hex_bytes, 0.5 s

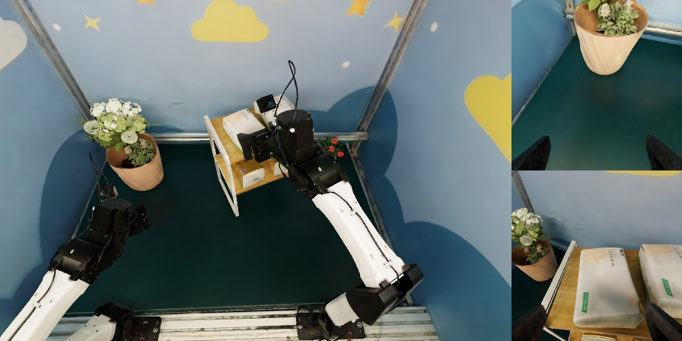R 17 463 494, -48 33 82, 86 0 50, 91. L -364 668 354, -30 57 76, 93 1 36, 91. Camera 893, 2 79 62, 100 -3 0

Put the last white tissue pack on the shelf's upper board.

7F78058087F980080B000800800800800800800000
